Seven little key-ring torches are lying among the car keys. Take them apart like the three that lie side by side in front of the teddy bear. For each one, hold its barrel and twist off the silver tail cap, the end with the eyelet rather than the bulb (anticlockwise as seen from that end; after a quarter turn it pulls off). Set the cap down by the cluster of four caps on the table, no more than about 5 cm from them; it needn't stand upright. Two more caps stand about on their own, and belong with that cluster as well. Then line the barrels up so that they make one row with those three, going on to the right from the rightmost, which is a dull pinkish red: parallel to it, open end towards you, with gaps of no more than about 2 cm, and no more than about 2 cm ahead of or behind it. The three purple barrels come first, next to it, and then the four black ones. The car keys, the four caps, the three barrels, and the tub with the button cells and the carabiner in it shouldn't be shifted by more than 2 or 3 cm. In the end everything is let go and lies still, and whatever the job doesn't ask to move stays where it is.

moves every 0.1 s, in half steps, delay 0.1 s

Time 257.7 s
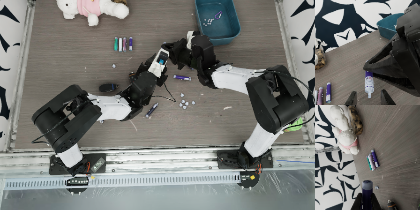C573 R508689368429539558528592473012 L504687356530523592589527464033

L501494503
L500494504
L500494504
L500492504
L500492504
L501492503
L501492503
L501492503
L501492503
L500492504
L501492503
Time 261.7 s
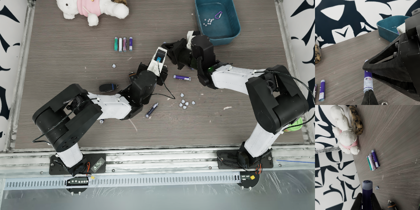C573 R508689368429539559528592473012 L504687357531524592593513465002

L501500498455468366499
L503500499450466352499
L503498499449464343499
L504498498446462339499
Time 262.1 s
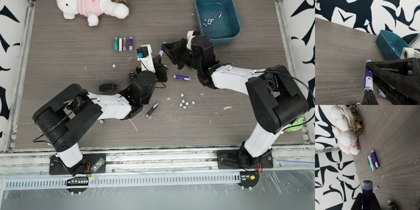C573 R508689368429539559528592473012 L505687356531524592586451484002

L503496495448464345499
L503494492450466352499
R497500498 L497492482464474389499
R496500495 L492488471475482424499
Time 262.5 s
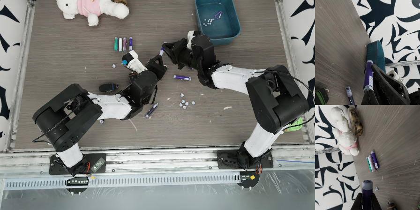C573 R508689368430539560528592473012 L506687356531524592531406514002

R494500494 L483484456485488457499
R495498497 L476480442494492477499
R490502512501500491490 L481480445498500496499
R489506531504506479490 L490480453502506508499
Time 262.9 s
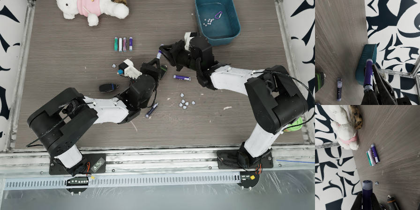C573 R505690365426539555529592474012 L503687352530525592508403524002

R462512559508502458490 L500486460505522537499
R437512576513498439490 L499504457507536564499
R420520584514490423490 L513522442513554591499
R425536580512486410490 L527536432517568606499
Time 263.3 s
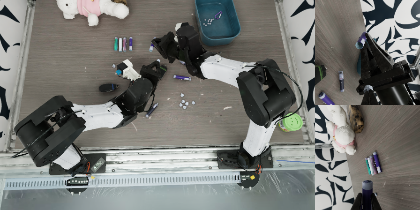C573 R496689375432547556544588480012 L504683347536526590522404519002

R445562571509480394490 L543554426524578615499
R462582559507474381490 L554568420527586617499
R497588531501474391490 L564572420532592613499
R528588501497478405490 L568570425538598608499
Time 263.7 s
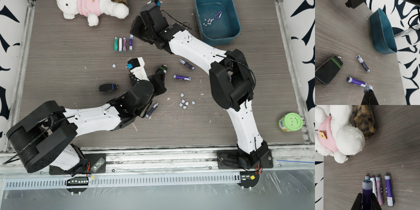C573 R477691390448565556576564497012 L510689338550539577568427494002

R552570481492486431490 L568574432542602601499
R552542486494494453490 L561584435544606597499
R539518494497500472490 L546580444543604585499
R527502503501502484490 L536570452542602572499
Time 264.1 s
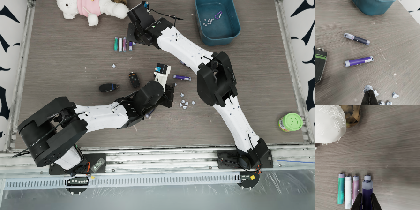C573 R479701388465579549592539504012 L519699331561554558579467448002

R519496507502504489490 L521550464533584552499
R517498506503504492490 L511534472526566538499
R516498508502504494490 L501520479516542522499
R515498507502504494490 L501512484510526514499
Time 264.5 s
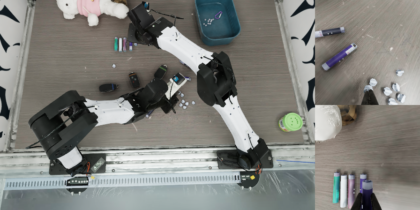C573 R480701388467581549593536504012 L523706327566562542558494418002

R515498507502504494490 L500510486505516510499
R515498507502504494490 L498510489502510508499
R515498507502504494490 L498508492501506506499
R515496507502504494490 L497508493500504504499
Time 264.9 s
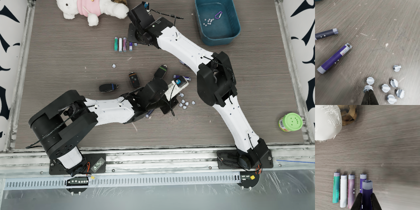C573 R480701388467581549593536504012 L523706326567563539552498414002

R515496507502506494490 L497508493500504504499
R512496508502504497490 L497508493500504504499
R511494509502504497490 L497508493500504504499
R509496508 L497508493500504504499
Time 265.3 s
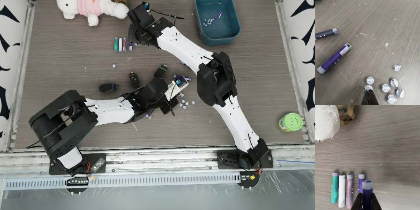C573 R481701388468581549594535504012 L523707326567563539552499414002

R509496508 L497506493
R509494508 L497506493
R509496508 L499504494
R509496508 L498502496
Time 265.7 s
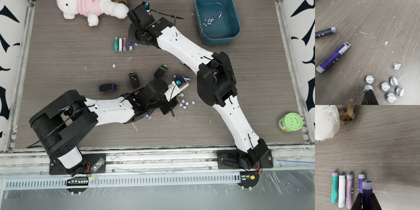C573 R481701388468581549594535504012 L523707326567564539551499414002

R509496508 L499502497
R509494508 L499502497
R509494508
R509496508
R508498505
R508500505
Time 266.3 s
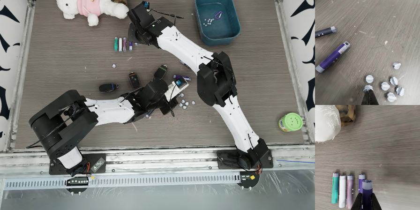C573 R481701388468581550594534504012 L523707325567564538550499414002

R508500505
R507500504
R507500504
R507500504
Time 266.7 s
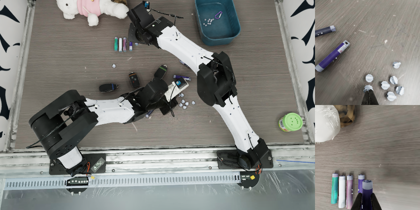C573 R481701388469581550594534504012 L522707325566564538550499413002

R507500504
R503506502 L501506498
R498512499 L499512497
R496516495 L499520497
R493522493 L501526498
R493536493 L501526498
R495550492 L499526497
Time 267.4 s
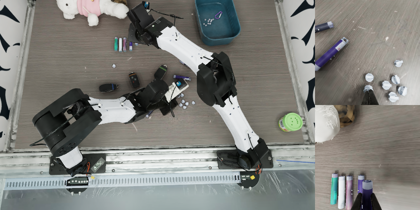C573 R481701388469581550594534504012 L523710325566565538550499413002

R496556495 L498522496
R498556499 L498520496
R496544502 L498514496
R497536501 L494514494
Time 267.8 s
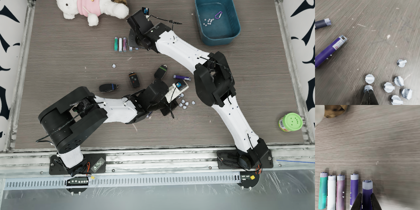C573 R481709387470582549594533504012 L523713326567564538550499413002

R496522502 L493514493
R497514501 L492514490
R497510501 L491514492
R498510499 L491514492
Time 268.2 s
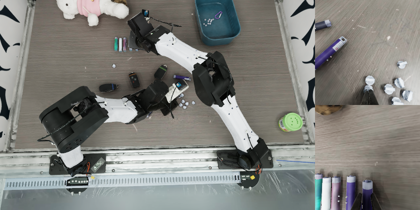C573 R481711387469581550594533504012 L523713326567564538550500413002

R499512497 L491514492
R499512497 L491514492
R499512497 L491514492
R499512497 L493514493
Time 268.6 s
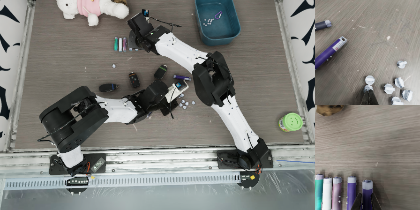C573 R480711387469581550594533504012 L523713326567563539550500413002

R499512497 L493514493
R499512497 L494512494
R499512497 L494512494
R499512497 L494512494
